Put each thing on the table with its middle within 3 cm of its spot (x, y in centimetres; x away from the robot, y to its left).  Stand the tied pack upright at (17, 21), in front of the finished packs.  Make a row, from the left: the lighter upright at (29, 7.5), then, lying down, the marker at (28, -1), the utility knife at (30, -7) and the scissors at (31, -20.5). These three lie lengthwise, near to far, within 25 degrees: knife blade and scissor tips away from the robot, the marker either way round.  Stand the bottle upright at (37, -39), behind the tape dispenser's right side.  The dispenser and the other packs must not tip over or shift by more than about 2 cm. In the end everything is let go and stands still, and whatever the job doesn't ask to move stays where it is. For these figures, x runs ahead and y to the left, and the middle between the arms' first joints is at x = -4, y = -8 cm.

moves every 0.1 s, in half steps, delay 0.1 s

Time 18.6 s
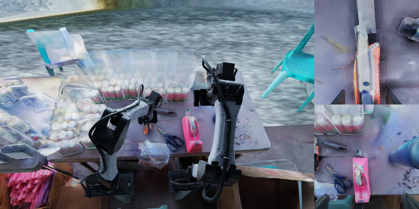C558 R552664359499588547600500503092 L486736370498598519600501505050

hold
R495522509494498500493 L501464503503500499500
R490542518490496499493 L505428510508500496500
R481584536477492498482 L495390507510500495500
R476610545469490498486 L482362502515500494500
R473632552463490496478 L437376480517502495500
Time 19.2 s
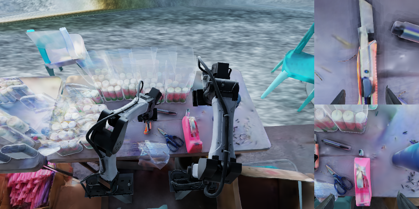C558 R550673363496591541600501507075 L486727370498598519600501505050

R473640554461490495484 L397404462517502500500
R477636547466492495483 L367426443514504503500
R482632540470492494490 L364442436511508506500
R490604524483496494495 L369444438511512506500
R495580513491498497500 L376442438511514506500
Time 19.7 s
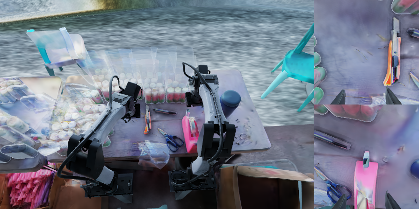C558 R544701374495598518599502515047 L464704364499594533600499508050

R499542502 L381436440511516504500
R500520500 L387432446514518503500
R500510500 L391430447515520501500
R500508500 L397422454516524501500
R500508500 L401416461519526500500
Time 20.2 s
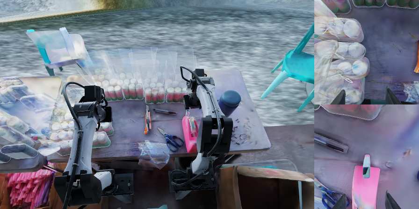C558 R544708375495599516599502515047 L434689353494591542599502510050

R501508498 L404420465519528500500
R501508498 L409430469518530498500
R501506498 L411438475518532498500
L429450486518532496500
L443456493518530498500
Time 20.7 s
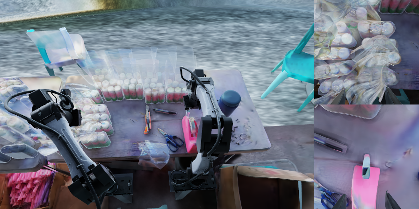C558 R544709375496599515599501515047 L407673342495587549600501508050

L476472502516526497500
L499486510514520496500
L513496511510516495500
L514496509508510494500
L511498506506506494500
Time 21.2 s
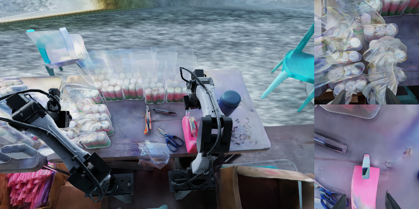C558 R544709375497599515599501515047 L402670342499585553600502499050

L511498506506504494500
L509498505505504493500
L509500505504504495500
L506502502
L504502501
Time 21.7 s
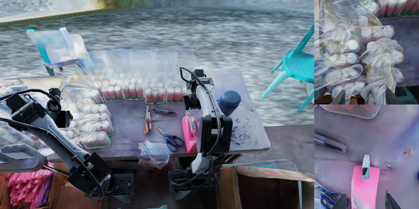C558 R544709375497599515599501515047 L403670342502584555600500497050

L502502501
hold
hold
R499522502500502500500
R497544503500506500500
R497572501498506499500
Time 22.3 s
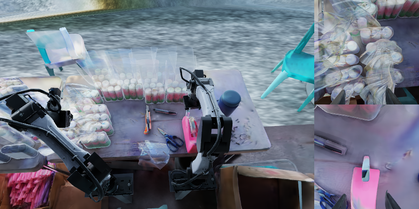C558 R544712376497598517599501515047 L404669342502583555600500496050

R499590504496506499500
R500578500496506499500
R501560498496504499500
R500528500
R502510501
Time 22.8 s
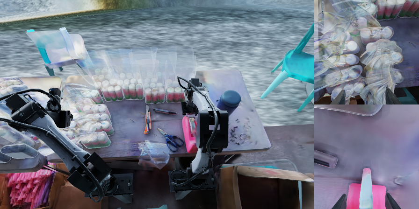C558 R543726377497599516599501512047 L404669342502583555600500496050

hold
hold
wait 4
R500500500500500500460
R500500500500500500460
R500500500498500499476
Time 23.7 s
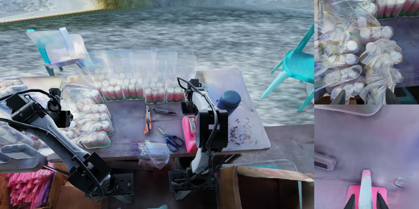C558 R543727377498599516599500512020 L404670342503584555600499496050

R501500498497500501487
R500500500497500501487
R500500500499500502487
R500464506502500501490
R500430511506500500490
R468406514510500501490
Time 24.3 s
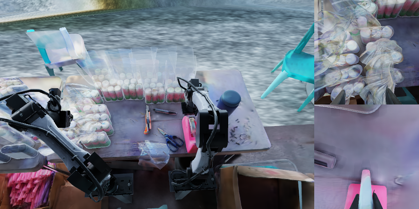C558 R543726376498599514599501512014 L404670342502584555600500496050

R437392518516500501490
R387414514518500502490
R361440511516504501490
R348466500510508501490
R346478497508512503490
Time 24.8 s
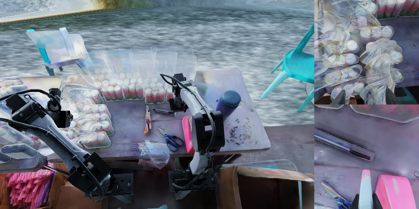C558 R520715374497599514598500518014 L404670342502584555600500496050

R348486498506514502490
R348486498504516501490
R347480502508516503490
R344478503509516503490
R345480501508514503490
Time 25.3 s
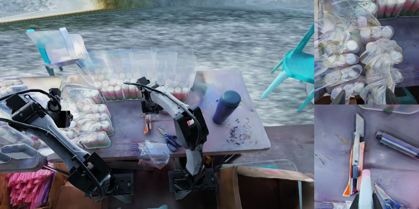C558 R486715371498599513598500517014 L404670342502584555600500496050

R345480501507514505490
R345486501507512505490
R346490499509512505490
R383522502508510503490
R423554503508510503490
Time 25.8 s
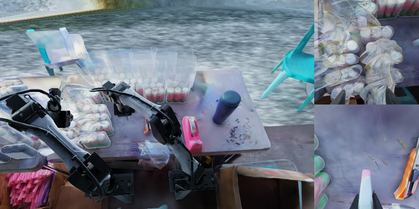C558 R456716368499599513599499516014 L404670342502584555600500496050

R470556508506510502490
R491544514506508502490
R506524508503506499490
R506508506
R506500508
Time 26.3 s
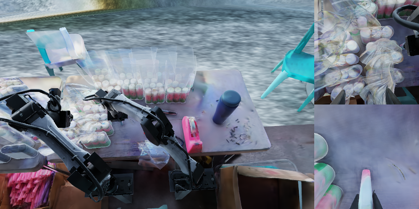C558 R449726367499599514599499513014 L404670342502584555600500496050

R504500508
R504500508
R506500508
R504500506
R504500506
R502498505
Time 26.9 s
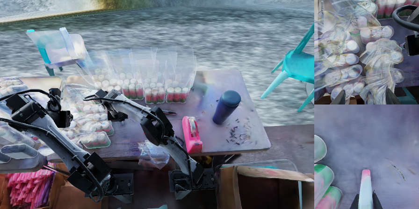C558 R449727368499599515599499512014 L404670342502584555600500496050

R502498505
R501498503
hold
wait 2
R500498500500500500527
R500498500500500500527
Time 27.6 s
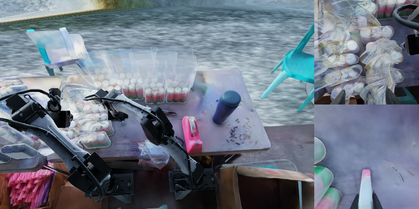C558 R450727368499599515599499512017 L404670342502584555600500496050

R500498500502500501519
hold
hold
R500492500
R496466499
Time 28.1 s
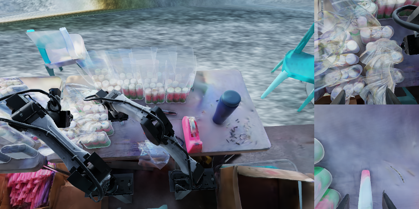C558 R450727368500599515599498512040 L404670342502584555600500496050

R495440496503500503500
R498404495504496506500
R500380494506492508500
R542400506507470511500
R579424523508446513500
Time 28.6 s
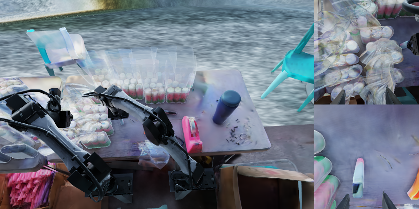C558 R453717367502599514599496513040 L404670342502584555600500496050

R625452531506428508500
R639472533502416505500
R635488526502406505500
R626492521502400505500
R622490519502396507505
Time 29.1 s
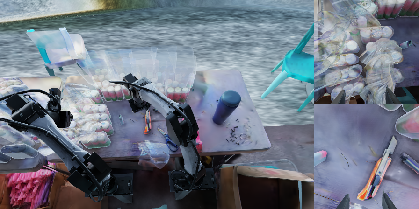C558 R481711376492598516588499547040 L404670342502584555600500496050

R619486522503396510505
R614486525504394512500
R614488527504394512500
R595506520506400513500
R576524524507410515500
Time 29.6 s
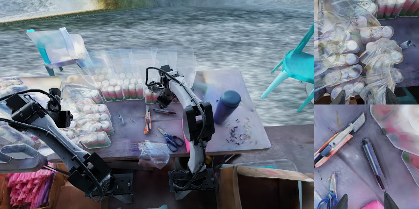C558 R512711383484598508554502584044 L404670342502584555600500496050

R533540516508432513500
R502552507504454512500
R485538495500470511500
R481524489497482509500
R481514493497488509500
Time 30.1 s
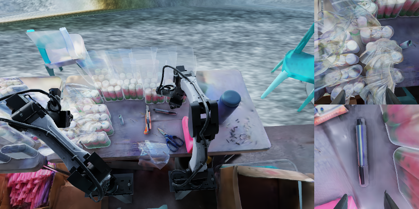C558 R521717386479598507527499596044 L404670342502584555600500496050

R481510493495490509500
R480508495495492509500
R482508496495494507500
R486506497495496507500
R490502499
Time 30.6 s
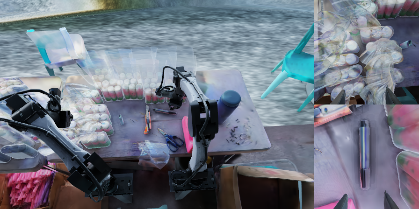C558 R520718385477597505524501597044 L404670342502584555600500496050

R494500500
R497498503
R499496504
R499496502
R499496504
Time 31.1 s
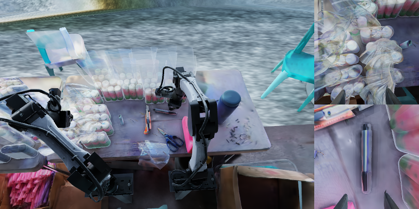C558 R519719385474597504523502597044 L404670342502584555600500496050

R499496502
R499496504
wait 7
R494514500
R487526502
R475554500
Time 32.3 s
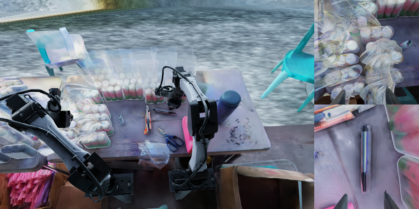C558 R518719386474596505522501598044 L404670342502584555600500496050

R467578497496500499500
R473592486492502497500
R483590481491502497500
R495572483492504497500
R499556485493504495500
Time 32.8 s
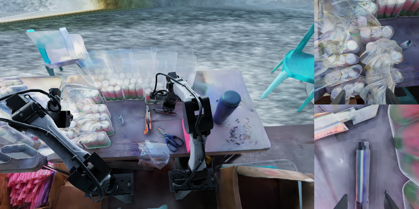C558 R511732388473596506520500598044 L404670342502584555600500496050

R503538484495504496500
R505526485495502496500
R508520484495502496500
R507518486
R507518486
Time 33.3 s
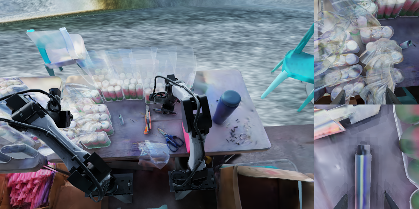C558 R511735388474596506521500598044 L404670342502584555600500496050

R507518486
R506514487
R505508493
R503504497
hold
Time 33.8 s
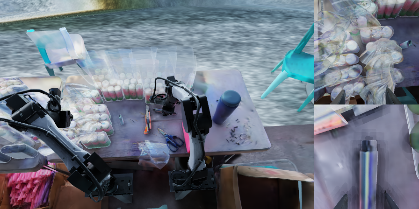C558 R511737386475597504522502598044 L404670342502584555600500496050

hold
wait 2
R500498500500500500460
R500498500500500500460
R500500500500500500479
R500498500500500500482
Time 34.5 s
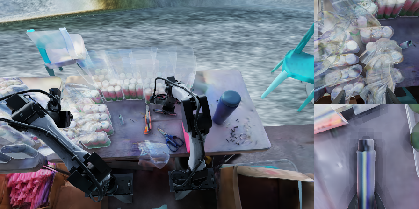C558 R511737386476597504522502598019 L404670342502584555600500496050

R500498500500500500482
R499498502500500500482
R497466508504500501490
R497434514508500503490
R480402510511516504490
R460376512517530506490
R427394490515562505490
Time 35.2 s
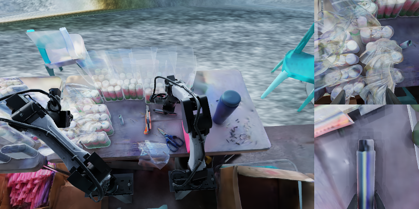C558 R511733384476597502525504597019 L404670342502584555600500496050

R403424475513588505490
R397454456504608506490
R403474445496622505490
R408474455497630503490
R406470465501634503490
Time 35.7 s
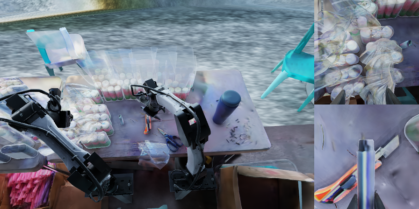C558 R487724373483597515572501569019 L404670342502584555600500496050

R410484473506632502490
R411506482509630503490
R450546491508596503490
R483570505508564501490
R506558515508536501490
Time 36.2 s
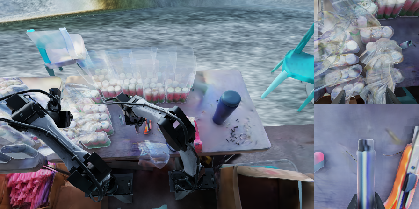C558 R469730365495597522599501515019 L404670342502584555600500496050

R518550508503522497490
R514526507503512497490
R509508510503506497490
R507500511503504497490
R507500511505504498490
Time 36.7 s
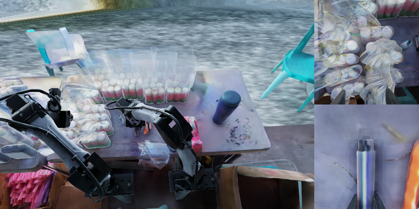C558 R471736365498597522600500507019 L404670342502584555600500496050

R507498511505504498490
R507498511
R506498508
R504498508
R502498505
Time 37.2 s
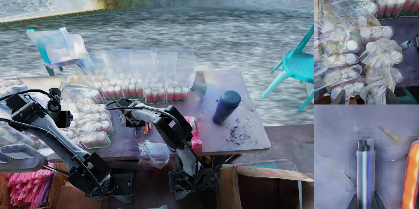C558 R471736366499597524600499506019 L404670342502584555600500496050

R501500504
hold
hold
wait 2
R498500499500500500518
R498498499500500500518
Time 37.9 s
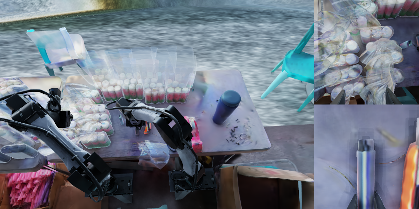C558 R472736366500597524600499506020 L404670342502584555600500496050

R499498502500500500514
hold
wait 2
R494460498503498503500
R491422497506498506500
R503386484504492508500
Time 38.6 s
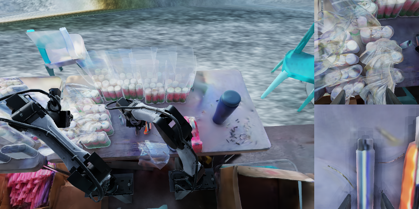C558 R473736365502597522600497506036 L404670342502584555600500496050

R515356476505486510500
R558376455494466506500
R598416437481448500500
R630448424471436492500
R637466416465426490500
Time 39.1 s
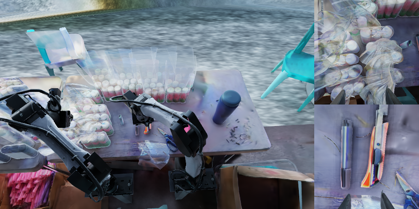C558 R490717356503599514598494521036 L404670342502584555600500496050

R627464419466422495500
R622462422467418497500
R612480427469422498505
R604500432471424498505
R566530449478444501500
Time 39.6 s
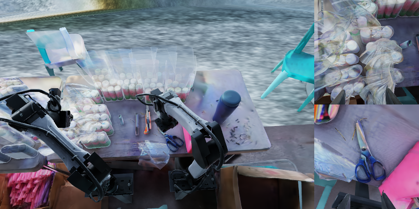C558 R515712345510599495583494555039 L404670342502584555600500496050

R533548465486460504500
R508536477494476506500
R501514484496486505500
R498502487498492506500
R498500489498494506500
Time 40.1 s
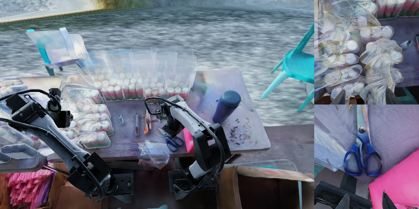C558 R522718340512599489571499570040 L404670342502584555600500496050

R498500489498494506500
R498500489498496506500
R497498490
R496498492
R498498495
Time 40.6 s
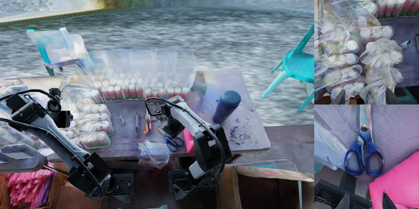C558 R522718339511599489570500572040 L404670342502584555600500496050

hold
hold
hold
hold
R501514498
R501530496501498498500
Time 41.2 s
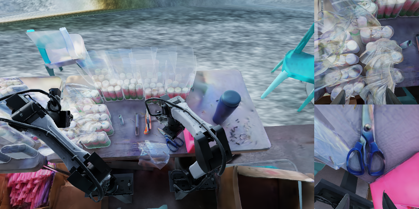C558 R522718339510599489570501572040 L404670342502584555600500496050

R501556490501496498500
R503574486
R508576484497496497500
R510572484495496496500
R508558488493496495500
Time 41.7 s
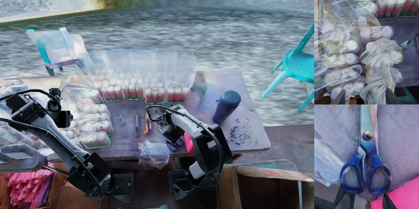C558 R523730338508599492570500572040 L404670342502584555600500496050

R507548486491496495500
R505528491493498495500
R505516493495498496500
R501510496
R501510496
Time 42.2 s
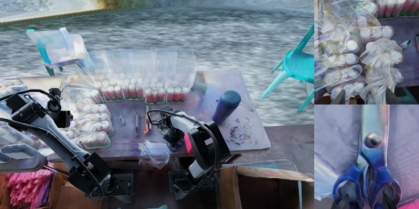C558 R523736336509599491569501573040 L404670342502584555600500496050

R501508496
R501508496
R501508496
R503506499
hold
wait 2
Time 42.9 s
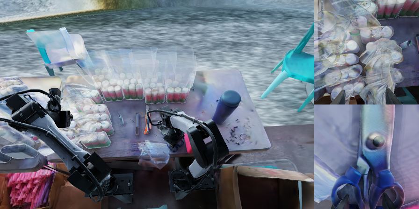C558 R523737336510599489569501573040 L404670342502584555600500496050

hold
R500500500500500500460
R500500500500500500460
R500500500500500500476
R500500500500500500476
R500500500500500500476
R495470507504500501490
R493442514508500503490
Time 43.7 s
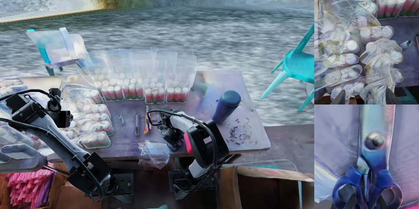C558 R524737336510599489568501573025 L404670342502584555600500496050

R489420537508516503490
R481408566511530504490
R475432603513562505490
R476462625509590503490
R477490632504608501490
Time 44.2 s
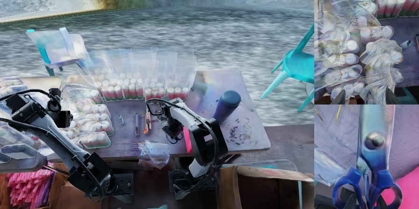C558 R522726345509599488579500561025 L404670342502584555600500496050

R477500627503614503490
R482526589503588503490
R487550549503562503490
R491550520501534503490
R494540504499520502490
